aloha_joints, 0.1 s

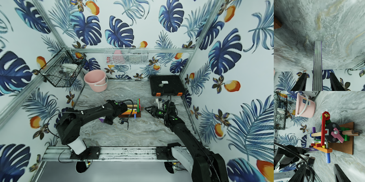R joints 8 61 29 -1 -46 46, 272 -148 164, 47 79 -39, 6 -47 -88, 50. L joints -40 103 71 -76 -24 52, 224 175 85, 9 50 -86, -98 18 0, 41. Camera -56 -61 808, 63 0 -78, 0 -100 0
[-0.691, 1.796, 1.243, -1.325, -0.420, 0.899, 0.44, 0.132, 1.067, 0.502, -0.023, -0.795, 0.811, 0.54]

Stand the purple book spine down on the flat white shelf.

[-0.690, 1.796, 1.243, -1.325, -0.420, 0.900, 0.40, 0.132, 1.067, 0.502, -0.023, -0.795, 0.811, 0.54]
